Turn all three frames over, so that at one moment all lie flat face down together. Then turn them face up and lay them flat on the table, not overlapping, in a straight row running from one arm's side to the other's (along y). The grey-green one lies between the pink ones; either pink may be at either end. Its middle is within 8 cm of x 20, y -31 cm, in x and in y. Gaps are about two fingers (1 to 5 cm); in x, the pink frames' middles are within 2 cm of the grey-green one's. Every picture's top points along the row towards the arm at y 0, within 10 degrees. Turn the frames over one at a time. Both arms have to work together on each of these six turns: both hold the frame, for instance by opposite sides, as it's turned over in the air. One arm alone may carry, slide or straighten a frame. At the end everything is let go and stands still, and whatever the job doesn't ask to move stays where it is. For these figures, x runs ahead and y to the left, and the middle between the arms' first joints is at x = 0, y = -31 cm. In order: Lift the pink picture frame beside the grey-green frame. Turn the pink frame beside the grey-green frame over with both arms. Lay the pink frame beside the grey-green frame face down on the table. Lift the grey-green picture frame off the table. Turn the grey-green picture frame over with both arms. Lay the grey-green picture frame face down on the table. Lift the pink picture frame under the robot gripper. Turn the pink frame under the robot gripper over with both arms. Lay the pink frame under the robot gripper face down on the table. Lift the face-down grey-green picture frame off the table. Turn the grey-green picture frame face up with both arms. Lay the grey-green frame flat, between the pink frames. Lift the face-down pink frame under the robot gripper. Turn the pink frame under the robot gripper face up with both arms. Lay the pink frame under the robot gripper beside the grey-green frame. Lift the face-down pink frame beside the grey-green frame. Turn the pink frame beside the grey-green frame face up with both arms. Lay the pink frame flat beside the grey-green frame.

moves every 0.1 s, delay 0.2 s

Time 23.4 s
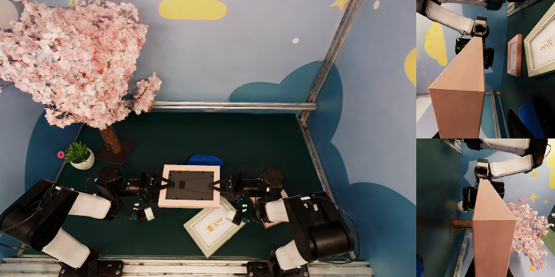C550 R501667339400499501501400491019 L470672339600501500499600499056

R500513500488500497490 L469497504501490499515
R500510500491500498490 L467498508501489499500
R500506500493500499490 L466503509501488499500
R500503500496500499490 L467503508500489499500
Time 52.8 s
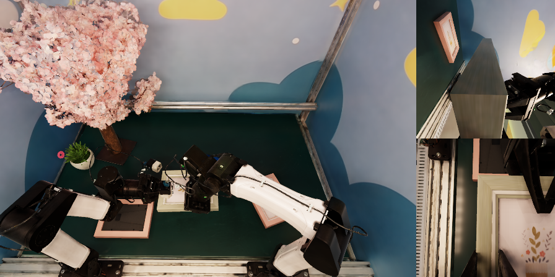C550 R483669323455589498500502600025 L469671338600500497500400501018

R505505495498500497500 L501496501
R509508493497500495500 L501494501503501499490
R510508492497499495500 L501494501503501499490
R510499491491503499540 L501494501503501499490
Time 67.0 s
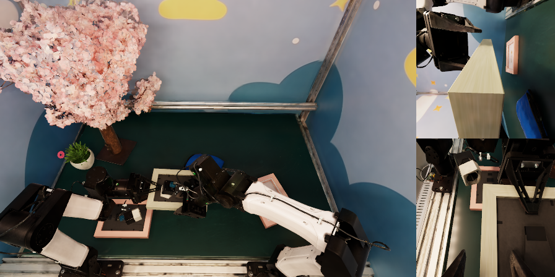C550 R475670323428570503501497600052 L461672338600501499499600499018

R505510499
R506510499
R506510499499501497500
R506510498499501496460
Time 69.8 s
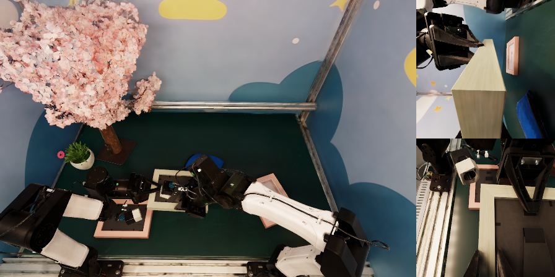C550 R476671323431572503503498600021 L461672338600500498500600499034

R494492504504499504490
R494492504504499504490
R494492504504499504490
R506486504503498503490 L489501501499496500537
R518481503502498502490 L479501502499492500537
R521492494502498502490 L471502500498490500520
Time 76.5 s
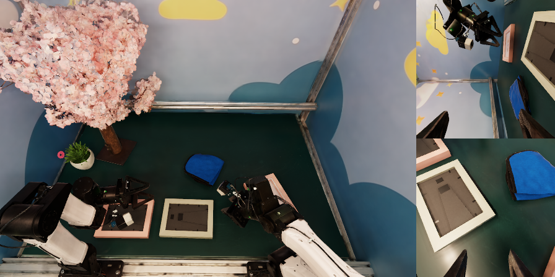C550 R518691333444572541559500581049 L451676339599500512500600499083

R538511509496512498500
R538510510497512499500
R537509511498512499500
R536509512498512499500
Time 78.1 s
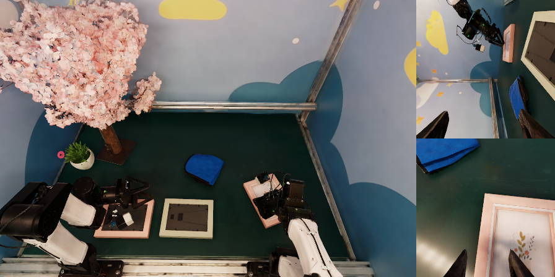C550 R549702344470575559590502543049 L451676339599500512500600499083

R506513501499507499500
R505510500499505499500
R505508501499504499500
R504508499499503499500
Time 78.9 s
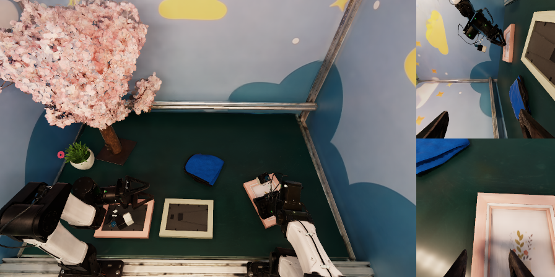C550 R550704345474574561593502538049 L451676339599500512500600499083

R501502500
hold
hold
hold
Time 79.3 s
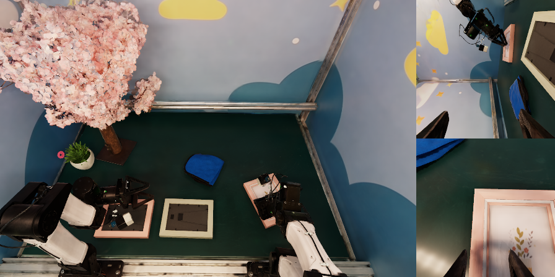C550 R550706344475575561593502536049 L451676339599500512500600499083

hold
R494503497500501500500
R489506495
R491508496
R499507500501503500500
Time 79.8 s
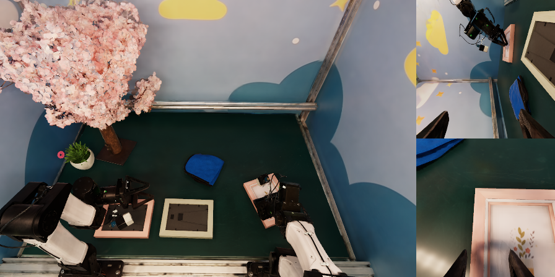C550 R548707343475576560593502537049 L451676339599500512500600499083

R504506503502504500500
R503506503502503500500
R502505502
R502504503
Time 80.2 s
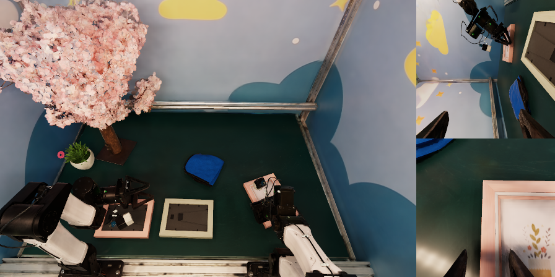C550 R547710342476576560594502535049 L451676339599500512500600499083

R502506501
R502508499
R502507498499500500460
R501506496498500500460
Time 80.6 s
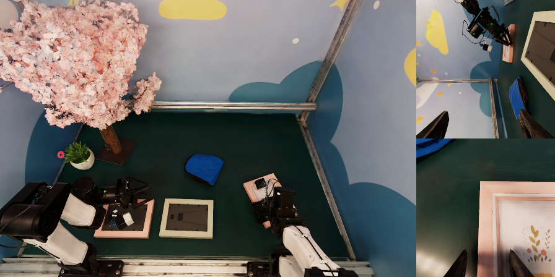C550 R548711344476574563594501535049 L451676339599500512500600499083

R501506495497500500471
R500507493497500500477
R501507493497500500477
R501507493497500500477
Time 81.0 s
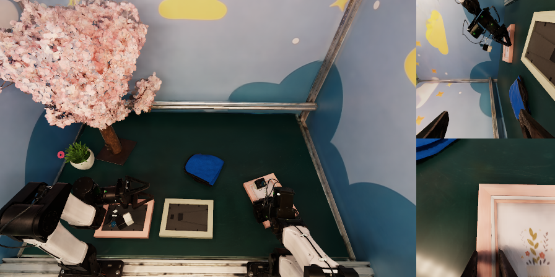C550 R548711344477573564594500534024 L451676339599500512500600499083

R500493494496500500490
R499478495496500500490
R499464496496500500490
R500464501
R500457505
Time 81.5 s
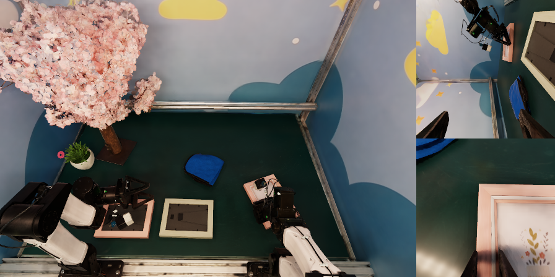C550 R548708342476576561594502534024 L451676339599500512500600499083

R500454504
R500451504
R496445505504492499490
R491445502504485500490
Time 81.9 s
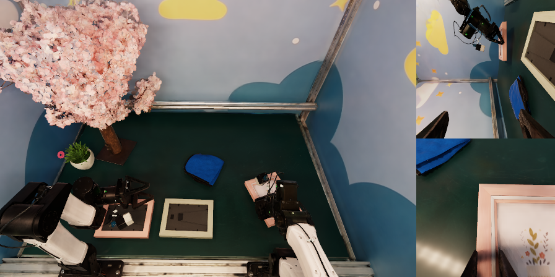C550 R548698342476577559594503534024 L451676339599500512500600499083

R490456500503485500490
R479464496504481500490
R468470491503478500490
R469473492504480500490
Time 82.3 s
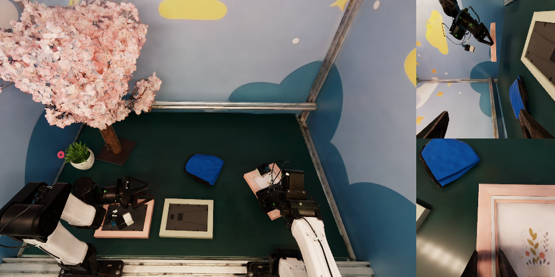C550 R546687343471577557591503541024 L451676339599500512500600499083

R465470494506479501490
R463469494507479501490
R467471496507482501490
R465470496507482502490
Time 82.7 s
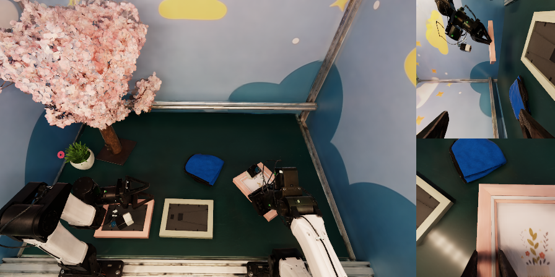C550 R536684338460579547580505560024 L451676339599500512500600499083

R463471496507481502490
R468472497506483502490
R466471497507483502490
R463470496507482503490
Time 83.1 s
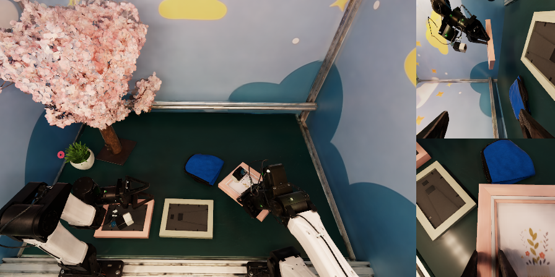C550 R524681334451579538566505575024 L451676339599500512500600499083

R466472497507483503490
R465471497507483503490
R462471496507482504490
R465471497507483504490
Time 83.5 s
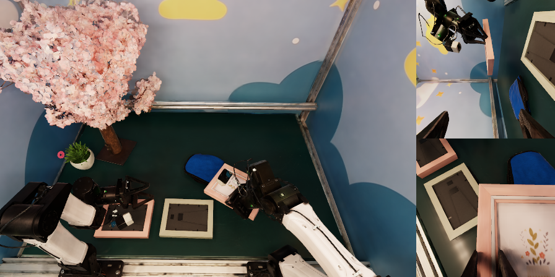C550 R516678331446579529554506584024 L451676339599500512500600499083

R463471497508482505490
R460470496508481505490
R463471496507482506490
R460469496507481507490
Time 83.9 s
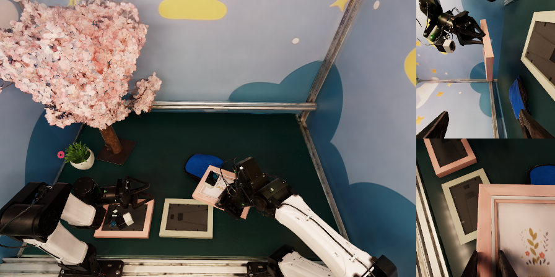C550 R507676328443580520541506591024 L451676339599500512500600499083

R458468495507480507490
R462469496507482507490
R458474493506480508490
R457479492506479507490
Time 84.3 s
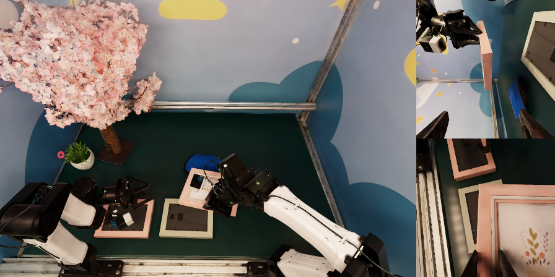C550 R496674326440580510524506597024 L451676339599500512500600499083

R461480493506481507490
R472478498506487509490
R484475503507493510490
R488474505507495509490 L507500500500502500500
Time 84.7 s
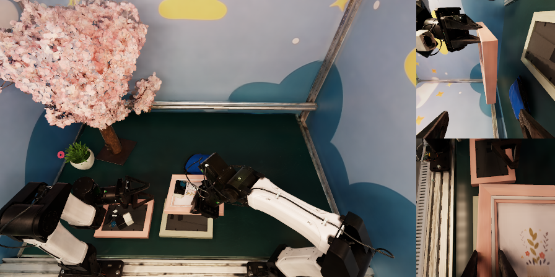C550 R487675322441580498508508599024 L451676339599500512500600499083

R488475505507496509490 L515500499501503500500
R488475505506496509490 L527500500501505500500
R488475505506496509490 L532499503502506500500
R489477504506496508490 L531498506502504500500
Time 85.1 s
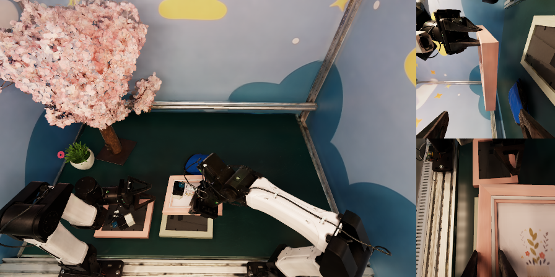C550 R486674322440580498505507600024 L455677337600500507500600497083

R493483503504498506490 L523499507502502500500
R497491501502499503490 L517495506
R500496499 L514492506502501500500
L512488505503501500500
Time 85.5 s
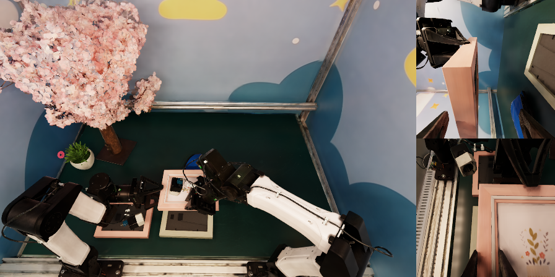C550 R483669324435576499502503600024 L463677337600501502499600497083

L510486504504501499500
L509486502504501499500
L508487502504501499500
L508486502504501499500
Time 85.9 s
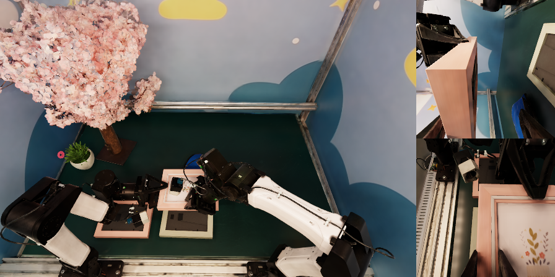C550 R483668323434575499502502600025 L466676338600501501499600495083

L508485502505501499500
L507487502505501499500
L505489502505501499460
L503491502505501499460
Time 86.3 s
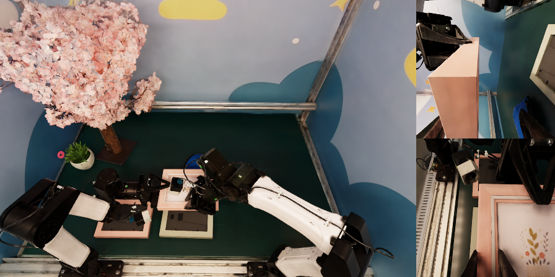C550 R483668323434575499502502600025 L468674338600501500499600495083

L502491501505501499460
L502490501505501499460
L501493501504500499465
R497498502 L500498500501500500483
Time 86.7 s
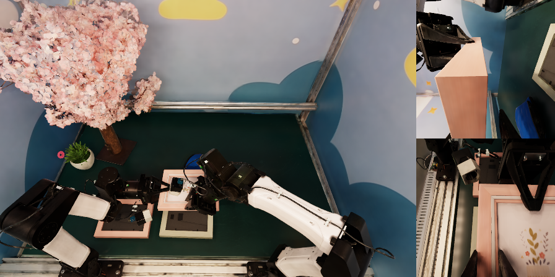C550 R484669323435576499502503600025 L469673338600501499499600497027

R497498502 L500498500502500500483
R498498502 L500498500502500500483
R498498502
R498498502
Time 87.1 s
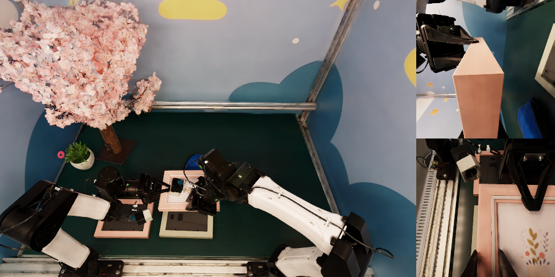C550 R484669323435576499502503600025 L469672338600501499499600497019

R498498502
R498498502
R498499502
R498499502
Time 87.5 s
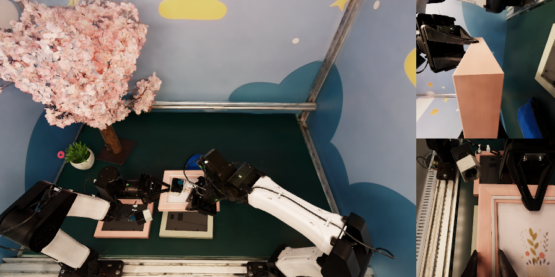C550 R484669323435576499502503600025 L469672338600501499499600498019

R498499502
R498499502
R498499502501500501516
R498499501501500501516
R498499501500500501514
R506508495496500496500 L500498500
R511516491494500493500 L500497500
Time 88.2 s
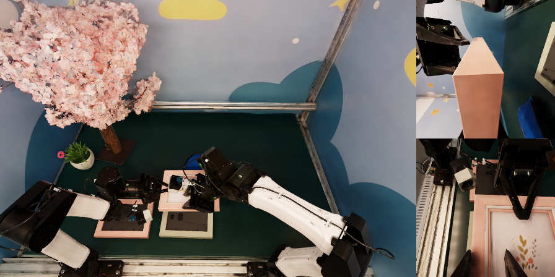C550 R481665325431572503502498600039 L469672338600501499499600499019

R512517491494500492500 L500497500
R513507493501498495540 L500497500
R514496495509497498540 L500497500
R515487500517496501526 L498498500
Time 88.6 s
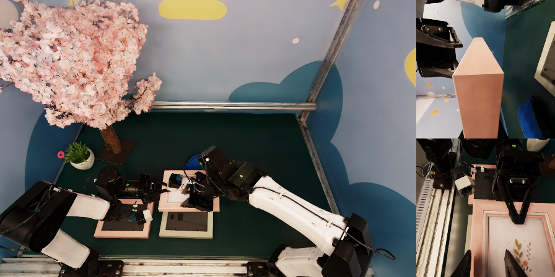C550 R481665325430571503501497600049 L469673338600501499499600499019

R517483503522495503506 L496498500
R518489509525495503500 L495499499
R519495514526496503500 L493499500
R521500518527497503500 L493500499
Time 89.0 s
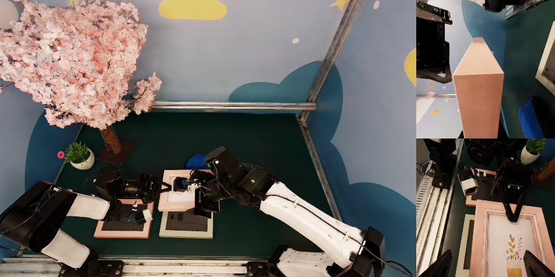C550 R484658324426567510497482598084 L469672338600501499499600499019

R521499519528497503500 L493500498
R520498519528497504500 L493500497
R518497519529496504500 L492501496
R517498518529495504500 L492501496
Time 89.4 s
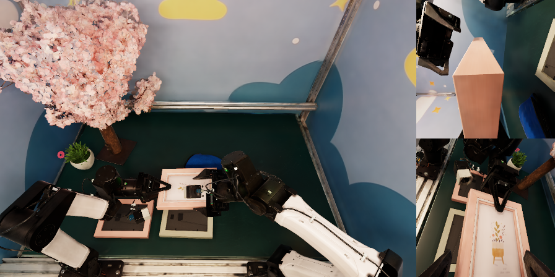C550 R491657328423559524496458591084 L468672339600501500499600499019

R516498516529494504500 L492501495
R516497515529493504500 L492501495
R516497514529492504500 L492501495
R515497513529491505500 L492501495
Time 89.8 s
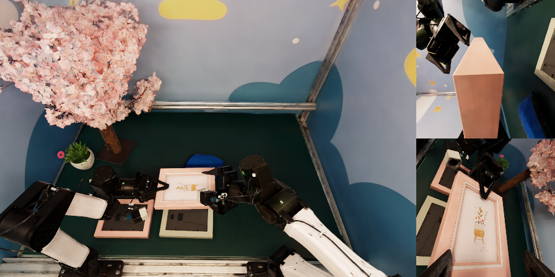C550 R499656334419545538496433574084 L466671339600500500500600500019

R515498512528489504500 L492501496
R514501511528487504500 L492502496
R513502510528486504500 L492502496
R509509506528484505500 L493502495
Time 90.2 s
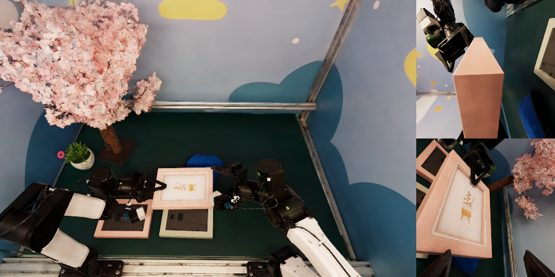C550 R506656339416531543496416554084 L464671340600500500500600500019

R505512503528483505500 L493503495
R501518500528482505500 L494503495
R500517497529482506500 L496502496
R500519495530482507500 L497502496
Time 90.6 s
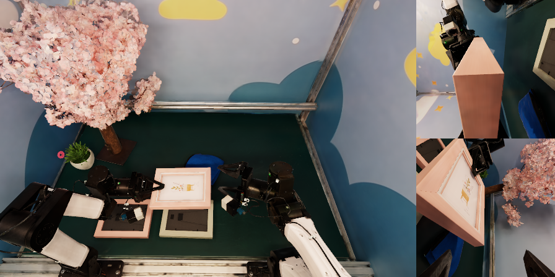C550 R509661342409518538495406533084 L462671339600500499500600500019

R500521494530483507500 L498502496
R493513493525485506500 L498503497
R487502493521488504500 L498503497
R478490492517489503500 L498503498
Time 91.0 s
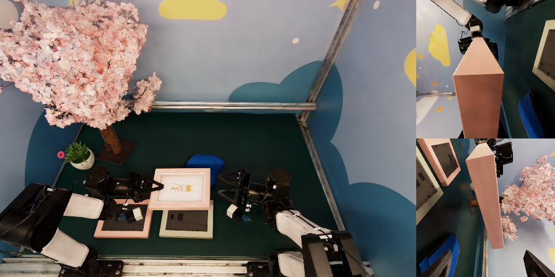C550 R509674343403507524497401517084 L462671339600500499500600501019

R474492491510489502500 L499502498
R474496495505491501500 L499501499
R479500499501494501500
R486502501499497500500
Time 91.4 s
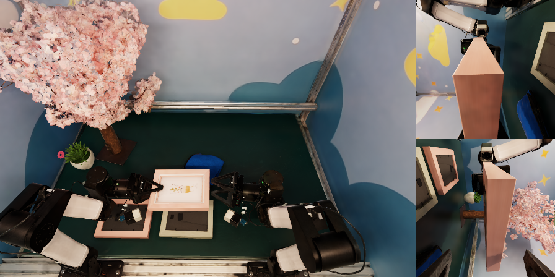C550 R501671340401502511499400501084 L461672338600500499500600500019

R489503502498499500500
R490503502498499499500
R489505502497499499500
R490506503496499499500
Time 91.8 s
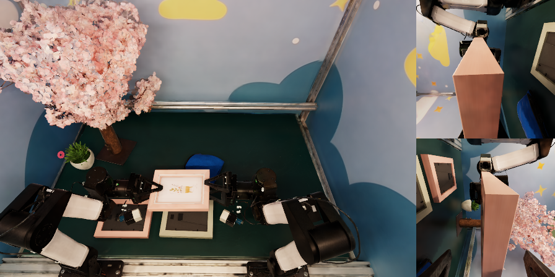C550 R497670338400501504499400498084 L461672338600500499500600500019

R490508503495500499500
R490507503496500499500
R491505503497501499500
R495504506497502499460
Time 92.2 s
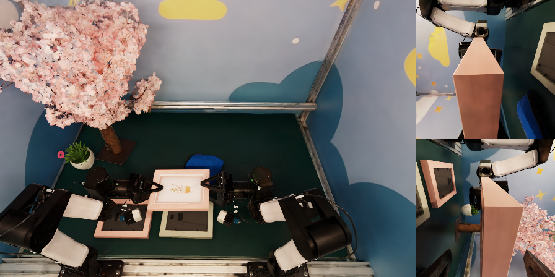C550 R494670338400501500499400499084 L461672338600500499500600500019

R497505507496503499460
R498506507496503499460
R499507506496503499460
R499506506496503499465
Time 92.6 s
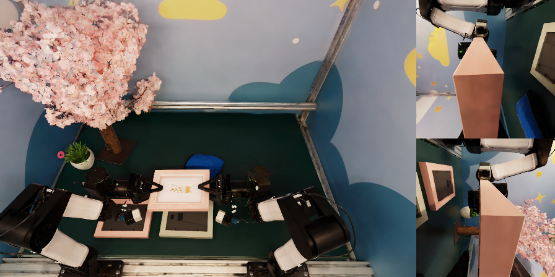C550 R493670337400500499500400498040 L461672338600501499499600499019

R499505505498503499480
R499504504500503499481 L501498500
R499503504500503499481 L501498500
R500503504 L501498500
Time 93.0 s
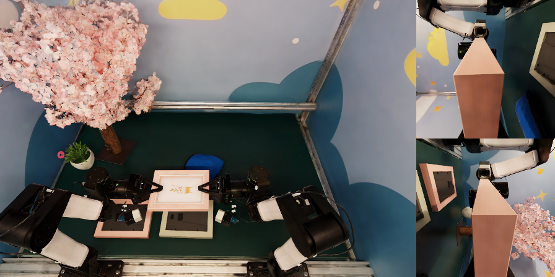C550 R493671338400501499499400502021 L461672338600501499499600499019

R500503504 L501498500
R500503504 L501498501
R500503504 L501498501
R500503504 L500497501
R500503503 L500497501
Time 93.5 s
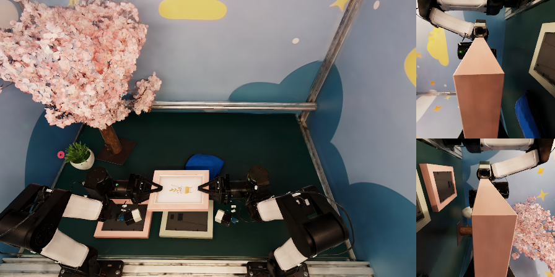C550 R492671338400501499499400502020 L461672338600501499499600499019

R500503503 L500498501
R500503503 L500498501
R500503503478502499490 L500498501478500499490
R500503504455502499490 L501498501455500499490
R500503503436502499490 L501498501437500500490
R501503502427502499490 L501498501427500500490
R501503502422502499490 L501498501422499500490
R501503502420501499490 L501498502420499500490
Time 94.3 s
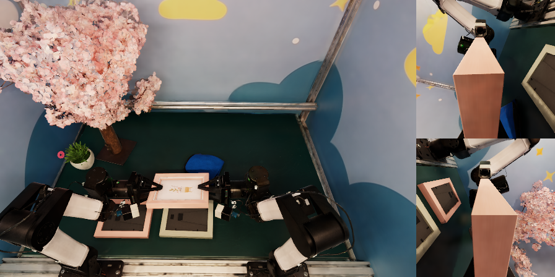C550 R492671338400501499499412548020 L461672338600501498498588453019

R501503501418501499490 L501498503419499500490
R501503501418501499490 L501499503418498500490
R501503501417501499490 L501499504418498501490
R501503501417501499490 L501500504417498501490
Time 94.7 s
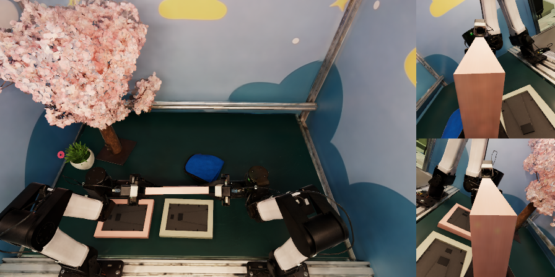C550 R492671338400500499499469595020 L461671337600501496496531405019

R501502502417502499490 L501501505417498501490
R501502502416502498490 L501502506416497501490
R501502502416502498490 L501504506416497502490
R501502503415502498490 L501505506415497502490
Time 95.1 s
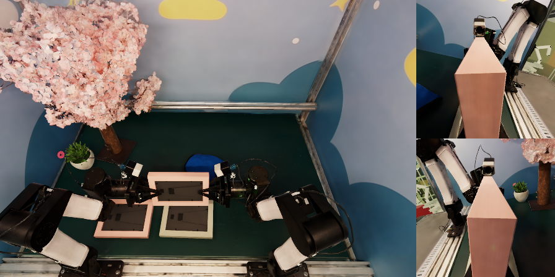C550 R492671337400500498498535593019 L461670337600500495496465406019

R501502503414502498490 L501506506414497502490
R501502503413502498490 L501507505414498502490
R501502503436502498537 L501508505436498502490
R501502502458502499537 L501509504459498502490
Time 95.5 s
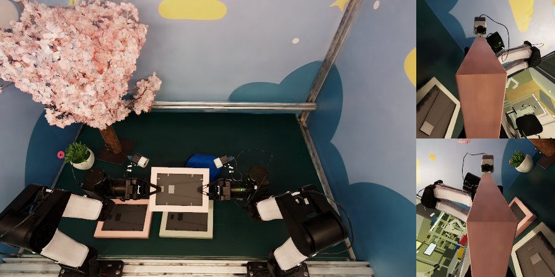C550 R492670337400499499499594534020 L461668338600499496498406466019

R501501501477501499529 L501509503478498502490
R501499497488499500500 L501507503490499501490
R501498495494497501500 L501505502497499501490
R501496494497497501500 L501504502
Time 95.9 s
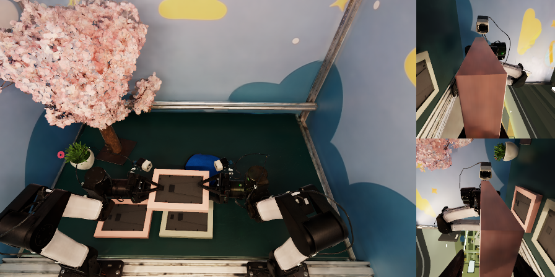C550 R492672340400501504501600501056 L461670338600500497500400502019

R501496493499497501500 L501504502
R516497497501503501528 L500503501
R531497500502508501528 L500501501503499500490
R532497501503509501515
